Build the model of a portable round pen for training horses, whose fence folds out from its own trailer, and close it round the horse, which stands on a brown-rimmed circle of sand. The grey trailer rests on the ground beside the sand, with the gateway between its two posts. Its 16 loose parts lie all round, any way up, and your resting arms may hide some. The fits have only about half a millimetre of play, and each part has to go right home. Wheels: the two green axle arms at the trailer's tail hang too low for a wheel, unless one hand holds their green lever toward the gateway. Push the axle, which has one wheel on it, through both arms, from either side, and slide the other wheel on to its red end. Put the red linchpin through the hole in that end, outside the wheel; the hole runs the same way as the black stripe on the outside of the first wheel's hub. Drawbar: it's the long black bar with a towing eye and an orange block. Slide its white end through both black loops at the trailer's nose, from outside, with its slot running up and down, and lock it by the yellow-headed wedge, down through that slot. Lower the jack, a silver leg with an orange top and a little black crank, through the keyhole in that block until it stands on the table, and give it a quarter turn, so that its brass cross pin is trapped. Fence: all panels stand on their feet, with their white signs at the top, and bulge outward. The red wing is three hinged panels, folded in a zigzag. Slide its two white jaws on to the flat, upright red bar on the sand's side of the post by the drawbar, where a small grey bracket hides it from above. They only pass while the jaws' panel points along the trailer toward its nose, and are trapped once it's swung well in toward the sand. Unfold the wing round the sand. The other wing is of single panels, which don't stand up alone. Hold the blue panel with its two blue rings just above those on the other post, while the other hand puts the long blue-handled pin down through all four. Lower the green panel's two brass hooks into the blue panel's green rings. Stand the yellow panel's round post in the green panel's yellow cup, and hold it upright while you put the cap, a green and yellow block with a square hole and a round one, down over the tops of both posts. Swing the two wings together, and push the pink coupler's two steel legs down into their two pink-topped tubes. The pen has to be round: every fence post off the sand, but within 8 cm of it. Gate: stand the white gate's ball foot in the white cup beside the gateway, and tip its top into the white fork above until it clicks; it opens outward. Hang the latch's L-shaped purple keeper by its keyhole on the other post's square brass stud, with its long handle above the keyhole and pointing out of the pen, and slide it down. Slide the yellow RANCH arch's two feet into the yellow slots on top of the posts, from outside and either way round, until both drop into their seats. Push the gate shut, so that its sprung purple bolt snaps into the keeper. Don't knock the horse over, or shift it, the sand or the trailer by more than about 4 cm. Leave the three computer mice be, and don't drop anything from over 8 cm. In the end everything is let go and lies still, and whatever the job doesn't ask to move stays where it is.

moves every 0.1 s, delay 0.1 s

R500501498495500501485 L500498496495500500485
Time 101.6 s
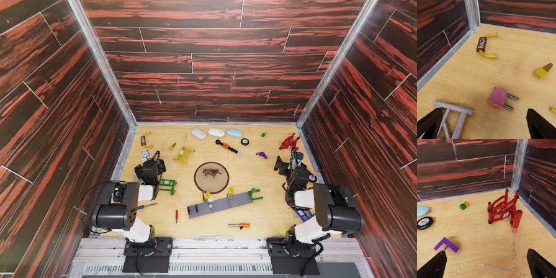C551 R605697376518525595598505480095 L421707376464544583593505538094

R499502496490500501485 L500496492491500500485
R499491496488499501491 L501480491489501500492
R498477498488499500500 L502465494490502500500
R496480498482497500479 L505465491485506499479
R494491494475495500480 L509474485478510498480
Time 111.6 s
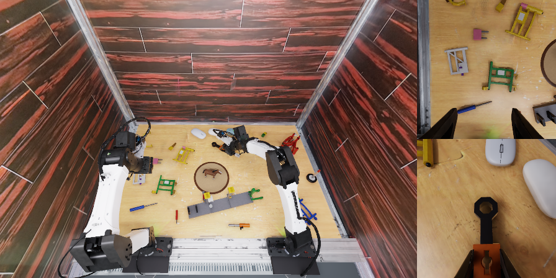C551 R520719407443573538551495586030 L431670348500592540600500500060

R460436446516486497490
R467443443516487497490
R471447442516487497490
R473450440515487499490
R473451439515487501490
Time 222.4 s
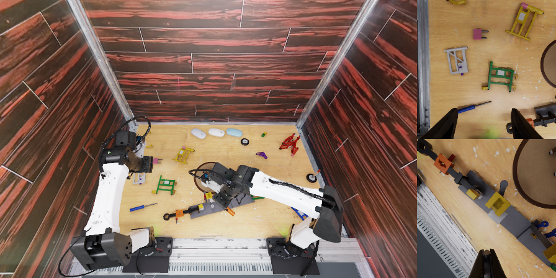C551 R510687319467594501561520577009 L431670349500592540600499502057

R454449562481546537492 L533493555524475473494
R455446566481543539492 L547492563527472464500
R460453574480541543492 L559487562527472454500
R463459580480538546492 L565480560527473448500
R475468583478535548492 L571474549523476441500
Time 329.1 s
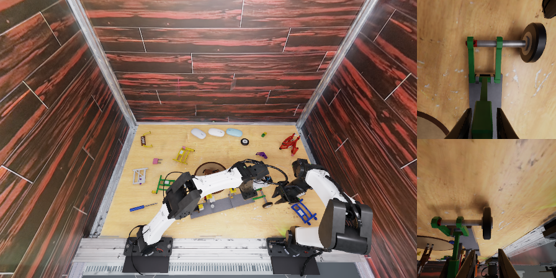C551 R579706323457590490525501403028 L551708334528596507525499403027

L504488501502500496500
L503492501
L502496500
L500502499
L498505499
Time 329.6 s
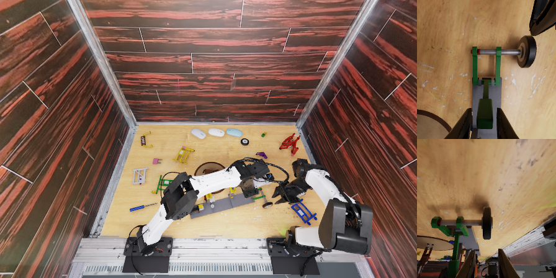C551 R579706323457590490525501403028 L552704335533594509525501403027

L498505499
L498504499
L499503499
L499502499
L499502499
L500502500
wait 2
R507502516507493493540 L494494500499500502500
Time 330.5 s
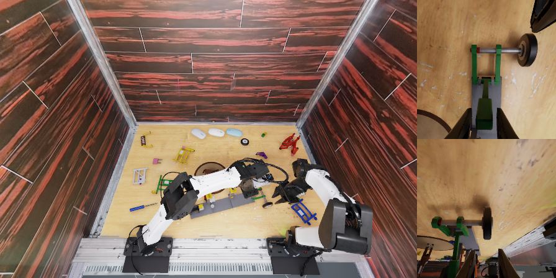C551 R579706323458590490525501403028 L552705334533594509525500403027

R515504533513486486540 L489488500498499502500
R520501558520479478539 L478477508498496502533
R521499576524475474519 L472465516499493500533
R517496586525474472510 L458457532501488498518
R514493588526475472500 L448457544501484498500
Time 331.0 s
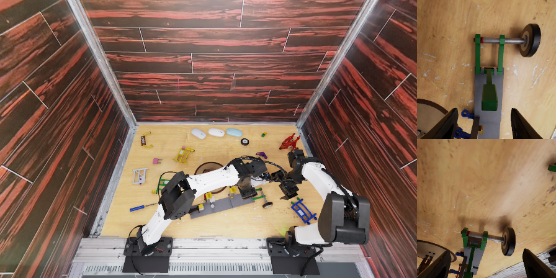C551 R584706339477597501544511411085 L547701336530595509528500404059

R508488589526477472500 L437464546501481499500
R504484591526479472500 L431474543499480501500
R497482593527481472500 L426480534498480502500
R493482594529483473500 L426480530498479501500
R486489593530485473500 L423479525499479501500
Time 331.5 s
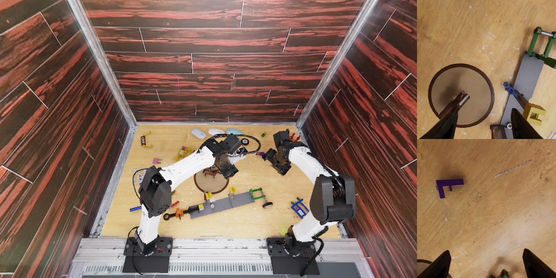C551 R584702371504596528572516432086 L523687355530594519552500415059

R481492593531487474500 L423478521499478500500
R474496591532489474500 L421480515499478500500
R468496589534490474500 L420482510499478501500
R461496581536493475500 L419485503498477501500
R455496575537495477500 L418485498498477501500
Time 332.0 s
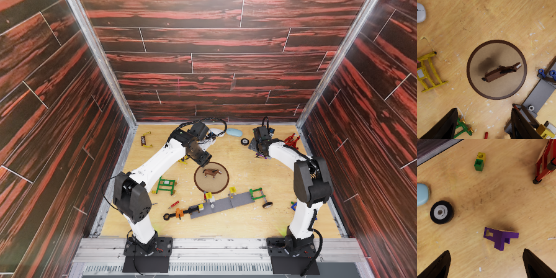C551 R574706400523579557588509453086 L491678365524593528576500435059

R455504559533497481500 L418488490498476500500
R457512547529499485500 L419489485498475500500
R471520528519500491500 L421491476498474500500
R482526516511500495500 L424492472498474500500
R491513510508501498500 L428495465498474500500
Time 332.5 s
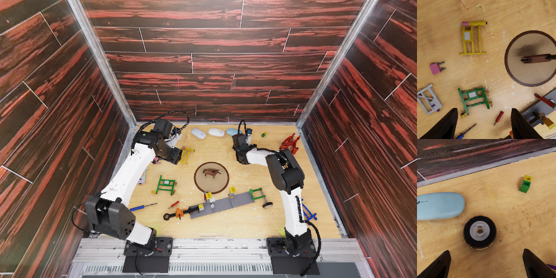C551 R558717414531556576593499463086 L458672362514592536594500465059

R496503509507502500500 L431497461498473500500
R497498508506502500500 L445499462499477500500
R497499507506501500500 L457501467499481500500
R497500507505501500500 L476502479498489500500
R496500506505501500500 L489504489497494500500
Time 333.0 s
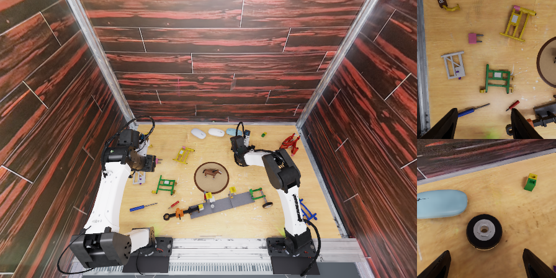C551 R557719415532554578593499463086 L433669349501591541600500497059

R498502504503501500500 L497504495497498499500
R498501504 L498505497497499499500
R498498503 L499504497497499499500
R498497502 L498504497497499499500
R499498501 L499504497
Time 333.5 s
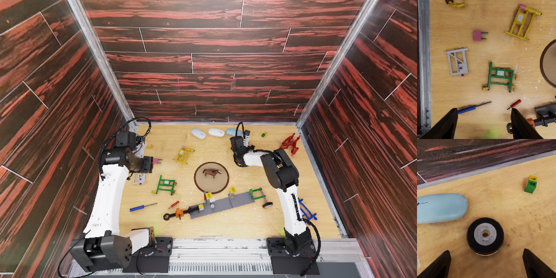C551 R557720417533551579592500461086 L431669348500592540600500500059

L499504498
L500503500
L500502500
L501501501
hold
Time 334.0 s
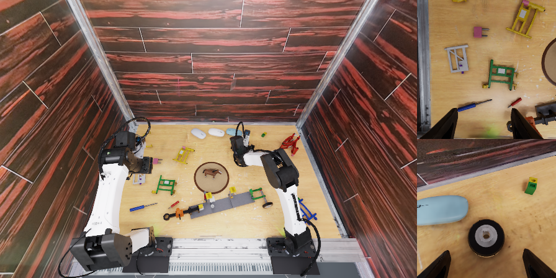C551 R557719417533551580592501461086 L431671347500593538600500501059

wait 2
R501504503501499499500
R502508506502499499500
R503510508
R504510508
R504507509
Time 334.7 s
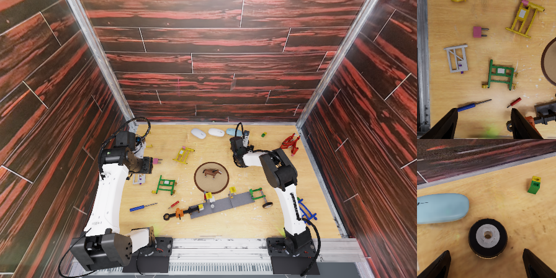C551 R557722418533550580593499462086 L431671347500593538600500501059

R505503511
R506503512
R506504512
R505505509
R504506509
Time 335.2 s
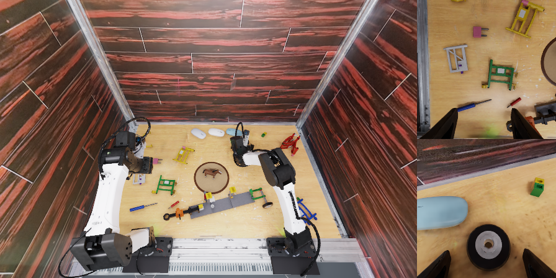C551 R558723421534548581592499462086 L431671347500593538600500501059

R504507509
R503506507
R503505505
R502503503
R501503503
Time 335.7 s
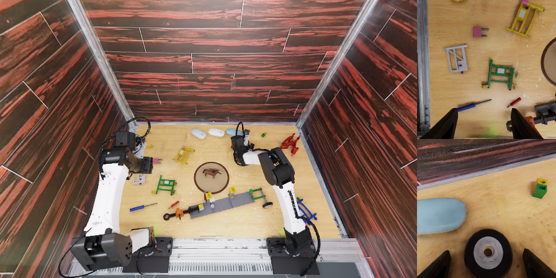C551 R559724423534549581592499462086 L431671347500593538600500501059

R501503503
R501503503
R502502502
R501501502
hold
hold
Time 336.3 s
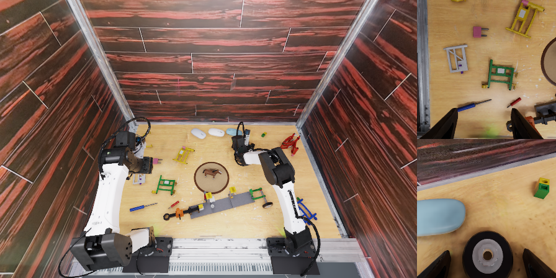C551 R559725424533549581593500462086 L431671347500593538600500501059

R499501500499500500469
R500500499499501500469
R500500499499501500468
R501502498499501499484
R501502498499500499488
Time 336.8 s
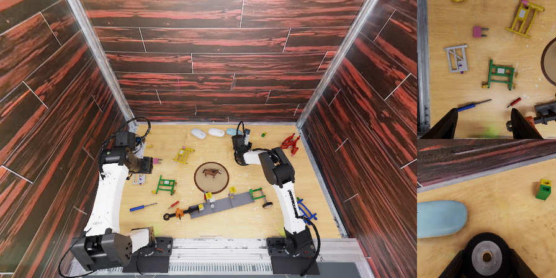C551 R559724424532549581593501463053 L431671347500593538600500501059

R501502498499500499488
R501502498499501499488
R501502498
R501502498
R502502498
R501502498
R501502498
R501502498
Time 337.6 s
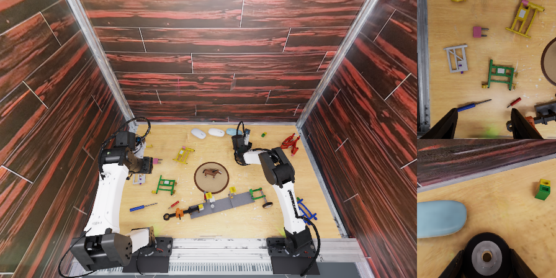C551 R559724424533549581593501462053 L431671347500593538600500501059

R502502499
R501502499
R500502499
R500502499
hold
R500502499
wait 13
R502501495493497498490
R504501491486495495490
R503496485473490492490
R502491479462484490490
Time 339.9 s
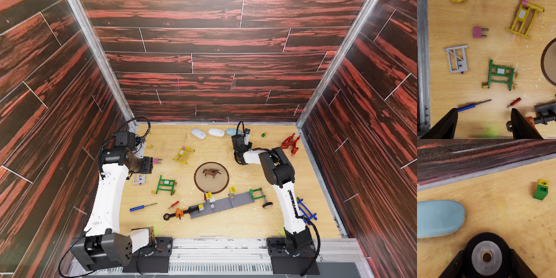C551 R560724424534551579592497462053 L431670347500592538600500501059

R505479468454480490490
R507468459450477492490
R510452446450477497490
R511436439454478501490
R510424434460481505490
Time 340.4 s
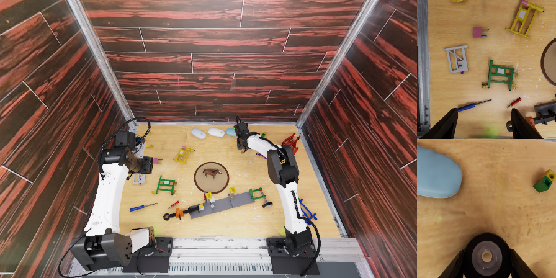C551 R562719415528584547596473491053 L431670347500592538600500501059

R509418431465482507490
R505432433470483511490
R502448435472484513490
R499482438471485516490
R495506442470485518490
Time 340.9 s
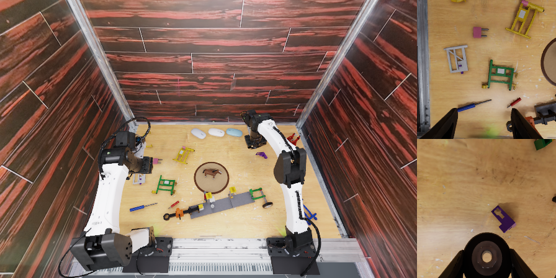C551 R566700394516598510597483518053 L431670347500592538600500501059

R493522439468487521490
R492530435466488523490
R490528433466491525490
R489525434467494527490
R490521440472498524490
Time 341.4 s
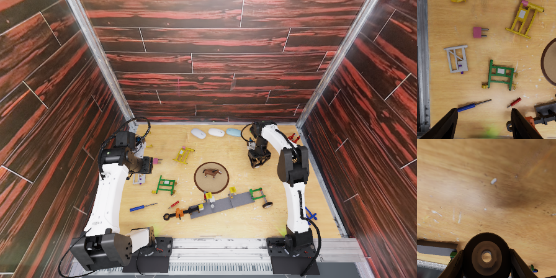C551 R568713370497594467594513530053 L431670347500592538600500501059

R492518447477500521490
R495510459485501514490
R496504471492502510490
R496500487499501507490
R495500497503501506490
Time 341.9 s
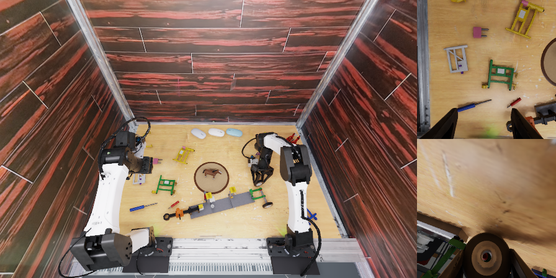C551 R568720350484579441591535522053 L431670347500592538600500501059

R495499504505500505490
R495499506505500505490
R495499506506500504490
R495499506506500504490
R495500506505500504490
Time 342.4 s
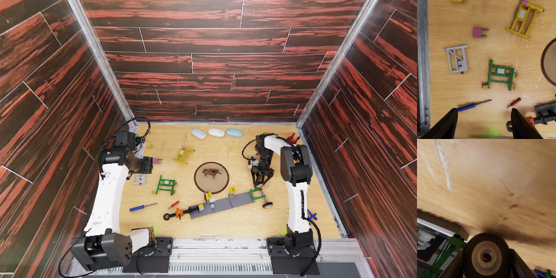C551 R568720349483578440591536521053 L431670347500592538600500501059

R495499506505500504490
R495499506505500504490
R495499506505500504490
R496499506505501504490
R496500506504501503490
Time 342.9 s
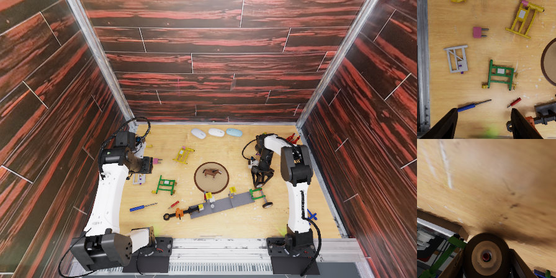C551 R568720349483578440591536522053 L431670347500592538600500501059

R495499506504501503490
R495499506504501503490
R496499506504501503490
R496500506504501503490
R497500505503500502490
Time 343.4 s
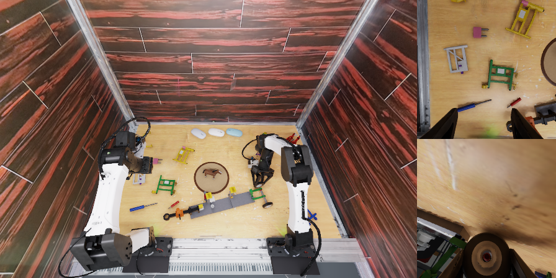C551 R567720349481579441590538522053 L431670347500592538600500501059

R499500503
hold
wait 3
R501500499
R502500497501500500490
R502500495
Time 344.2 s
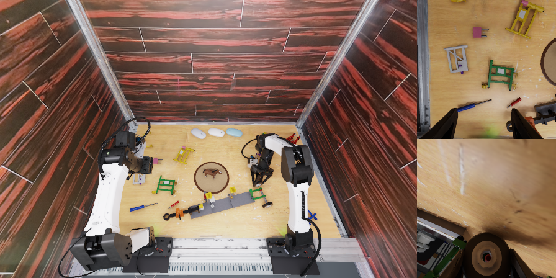C551 R567720350480580443589539522053 L431670347500592538600500501059

R503501493500500501490
R503501492
R503501490
R504501489497500499490
R504502488496500499490
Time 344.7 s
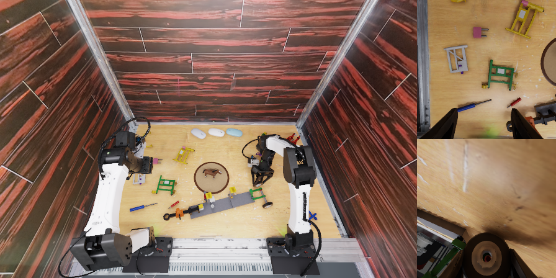C551 R567720350478582447589540524053 L431670347500592538600500501059

R504502486495500499490
R505502485494500499490
R505502485494500498490
R505502486493500498490
R505502486493500497490
